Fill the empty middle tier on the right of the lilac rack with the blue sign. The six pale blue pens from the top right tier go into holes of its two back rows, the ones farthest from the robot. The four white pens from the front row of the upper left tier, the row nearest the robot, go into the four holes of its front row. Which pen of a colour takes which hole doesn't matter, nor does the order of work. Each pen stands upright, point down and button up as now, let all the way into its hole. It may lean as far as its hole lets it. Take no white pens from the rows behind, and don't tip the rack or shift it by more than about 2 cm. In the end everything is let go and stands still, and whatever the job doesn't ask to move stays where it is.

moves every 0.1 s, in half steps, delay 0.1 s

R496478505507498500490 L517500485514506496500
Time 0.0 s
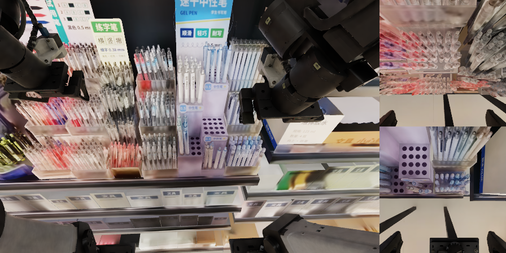C543 R543565320499588547600498505094 L429566337499589547600498506093

R492456510515496502490 L534498472529510494500
R488438514521494504485 L553494461543516490500
R490434518524496502490 L564474466555520490500
R493438523524496502486 L571470478561522489500
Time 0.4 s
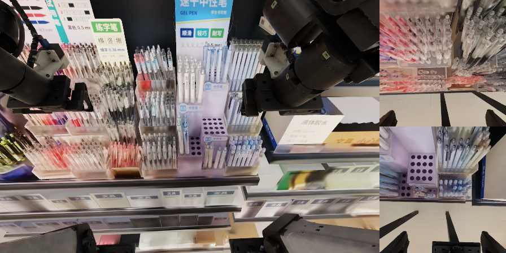C543 R541559321496585553600500508077 L433570330503584554600495502093

R493444527523496500490 L575476489558524488500
R492444533526496501485 L580482493557524486500
R488444538528496499490 L584480496559522485500
R485446544531494500486 L587478496559520485500
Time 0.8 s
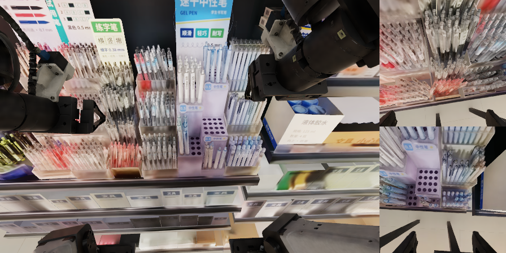C543 R539551325492578562599501510057 L446571323515565574599492487093

R484446547531494500490 L587474496561516484500
R485448552532494502485 L580470501560510482500
R485448556532494502490 L572472507557504482500
R488458545527496502495 L539466514545492482500
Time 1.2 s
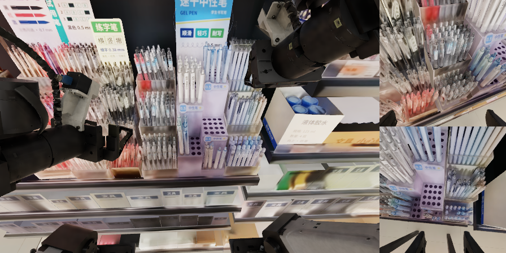C543 R536546330490572569599501514041 L462573319532547582594492468093

R487462548524496502490 L534462517547488481500
R483466550524496502490 L538460517549486477500
R486474546520496502494 L541466510544492480500
R483478550520496502493 L544466511543490478500
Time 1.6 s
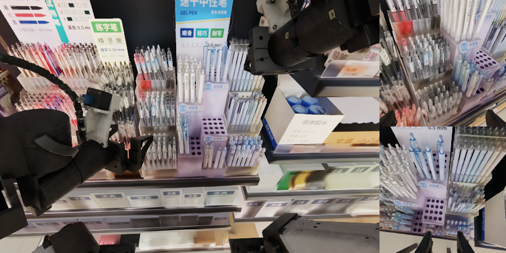C543 R534542336487563576599501516029 L476576318542529586590496457093

R483478553523496503493 L542460514545488475500
R482478551521494504500 L547464509543494474500
R480478552524494504500 L554468507542496477500
R479474555524492504500 L557462510542498477500
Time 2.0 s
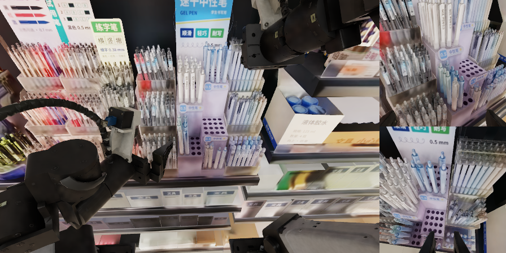C543 R533541342486558580599500517022 L483578318544514589590498456093

R478476553524492504500 L561464505542500477500
R484474540519494505500 L539456502533500478500
R484478535516494504500 L529446501531500474500
R485482533515496502500 L523442500528502473500
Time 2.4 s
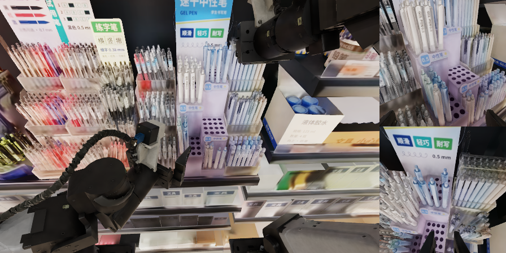C543 R531539348484552584598500519022 L494580320546501589589503454093

R486488534514496503500 L528456497526504477500
R486490532513496502500 L530472496522504482500
R489488528511496503500 L523470495520504483500
R491488524511496503500 L516464495519504481500
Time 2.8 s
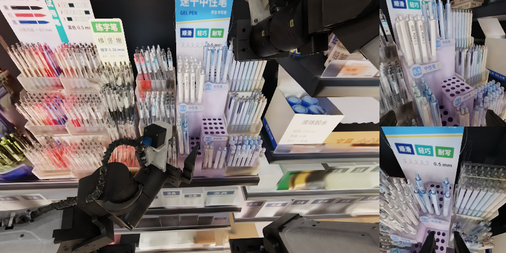C543 R530539351483548586598500520022 L500580320547492588588504453093

R492488521511496503500 L510464494517504482500
R492490521510498501500 L510466494516504483500
R491488520510498501500 L514474492513504487500
R493488519508498502500 L514478492513504490500
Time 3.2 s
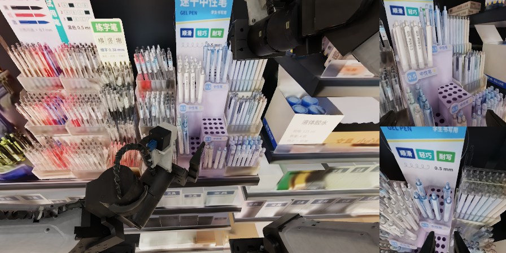C543 R530539353482546587598500520022 L502579321547486587588503453093

R493492516508498502500 L509480492511504491500
R494494513505498501500 L502480492508504490500
R495494510 L500480493506504491500
R496490509 L500484493506504494500
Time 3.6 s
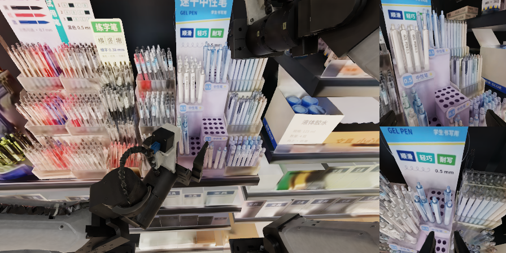C543 R529539354482545587598500521022 L503578320547483587588502453093

R496490509 L500488493504504495500
R497492507 L500490493505504497500
R498494504 L501492495
R499496503 L501492495
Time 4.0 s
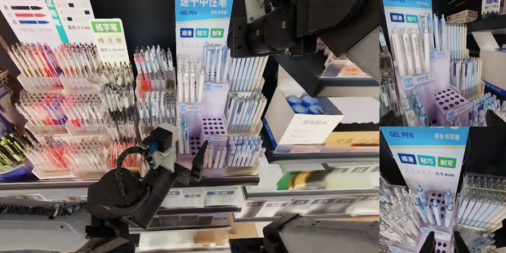C543 R529538355481544588598500521022 L502577320547481586588502452093

L502494496
hold
hold
hold
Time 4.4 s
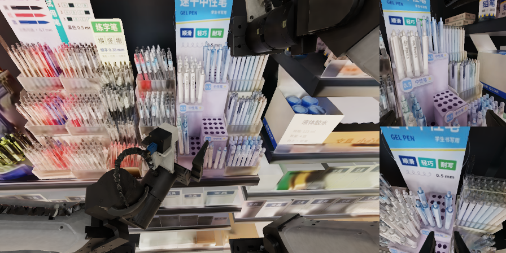C543 R529537355481543588598500521022 L503576319548480585587502451093

hold
R501500513
R503498528
R505496546501498502500
R502486550
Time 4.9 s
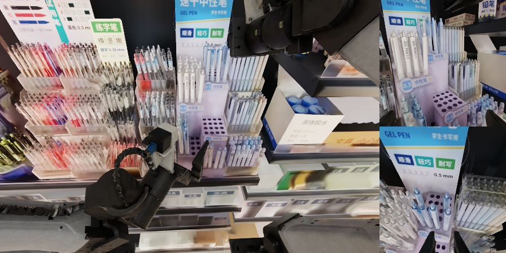C543 R530539358482545587598500521022 L503576319548480585587502451093

R499478536505496504500
R493482523507496503500
R489490513507496503500
R493498511507498503500
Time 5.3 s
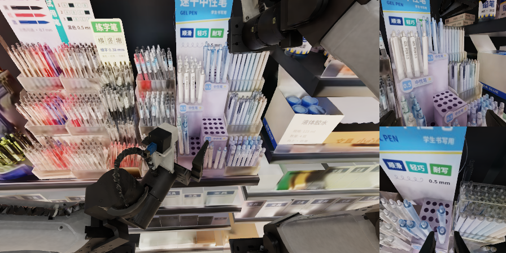C543 R530540365481545587598500521022 L503576319548480585587502451093

R494506513
R496512512
R496510512
R497510514
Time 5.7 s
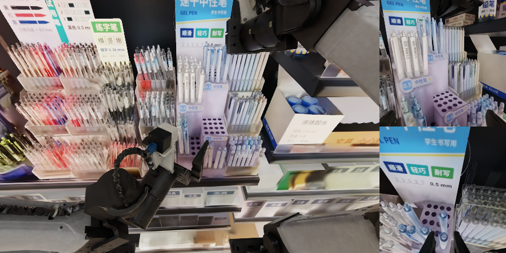C543 R529541367480544588598501521022 L503576319548480585587502451093

R497514514
R497510511
R497506507
R498500504
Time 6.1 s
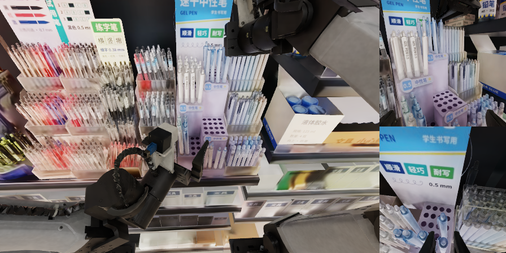C543 R529543368480544588598501521022 L503576319548480585587502451093

hold
hold
hold
R498504501500498500478
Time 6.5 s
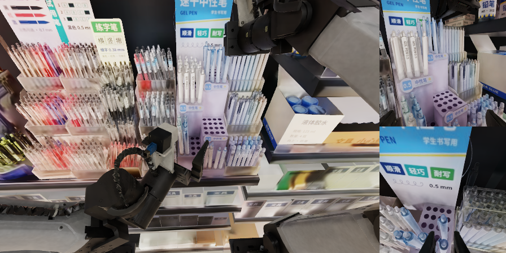C543 R529542368480543588598501522022 L503576319548480585587502451093

R500504500500498500478
R500502500498500501493
hold
hold
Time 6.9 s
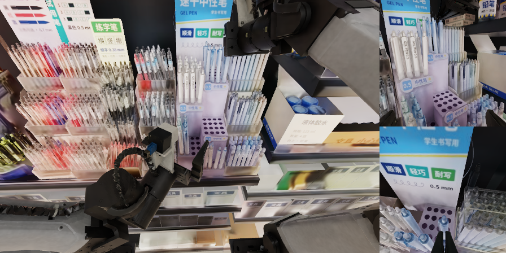C543 R528542369479543588597501522005 L503576319548480585587502451093

hold
R501498497499500498496
R499492498
R499482498
R499470498
R500454496
R500440493
R502420492
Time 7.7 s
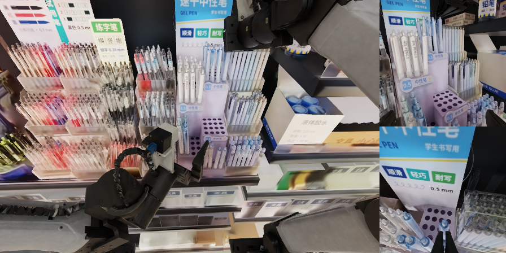C543 R528539369480544587597501522005 L503576319548480585587502451093

R502410492
R500422469
R500444446
R503492421494502494496
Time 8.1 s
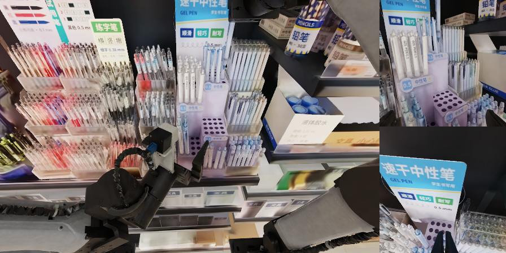C543 R528524369479540589597501523005 L503576319548480585587502451093

R503520412497502495496
R507558428501504497496
R515564451510506501496
R513550478516508504496
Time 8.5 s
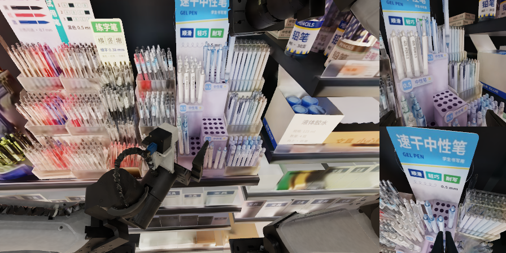C543 R528534355479546586597498525005 L503576319548480585587502451093

R504540500521506508496
R501534509524506509496
R501542509524504509496
R501512506521504508496
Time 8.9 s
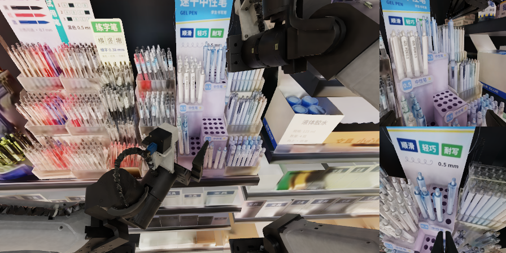C543 R528549355480544587597497524005 L503576319548480585587502451093

R500508512521502508496
R503510517520504509496
R505532516516502507496
R503520512513502506496
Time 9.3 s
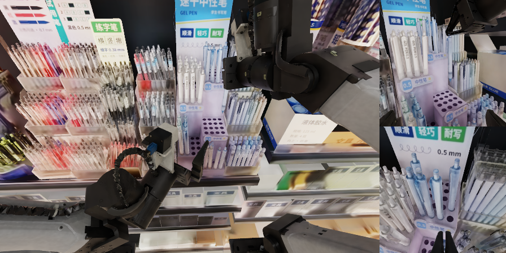C543 R528556356480541589597497523005 L503576319548480585587502451093

R502506511515500505496
R501496509516500507496
R501500506515500505496
R500500504512500504496
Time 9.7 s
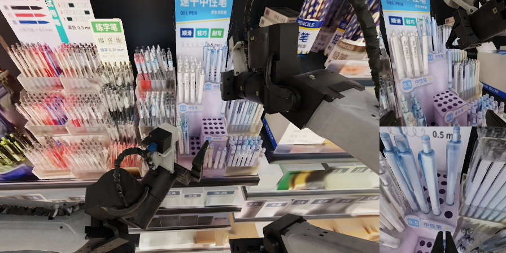C543 R529564358481540589598498522005 L503576319548480585587502451093

R499494503512498504496
R501494502509500504496
R502500499507500503496
R500502500507500503496
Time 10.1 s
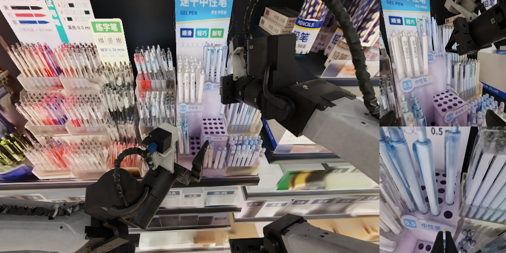C543 R529565359481538590598498522005 L503576319548480585587502451093

R501504497505500501496
R501504497505500501496
R502498496505500501496
R502494496
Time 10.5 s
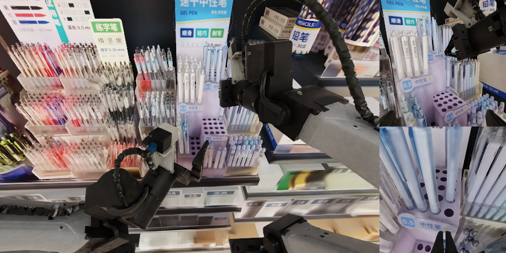C543 R529568359481538591598498522005 L503576319548480585587502451093

R501490495
R501488495
R501488495
R501488495
R502490496
R501492497
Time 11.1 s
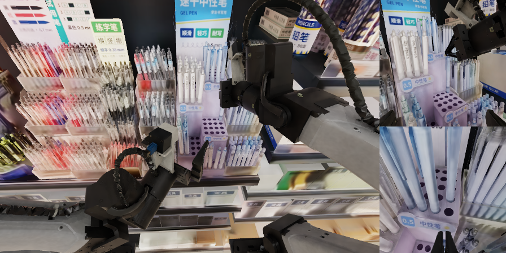C543 R529567359480537591598498522005 L503576319548480585587502451093

hold
hold
hold
R500508504501498502496
R500518507502498503496
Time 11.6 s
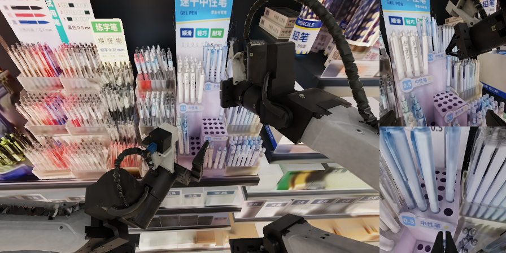C543 R529567358480536591598498522005 L503576319548480585587502451093

R501526509499500505496
R501524509
R501516509498500504496
R500514507
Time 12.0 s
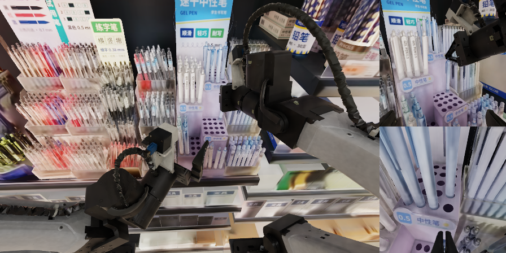C543 R529571359479536591597499522005 L503576319548480585587502451093

R500510507498500504514
R499510505497500502510
R500508504497500502508
R500508504
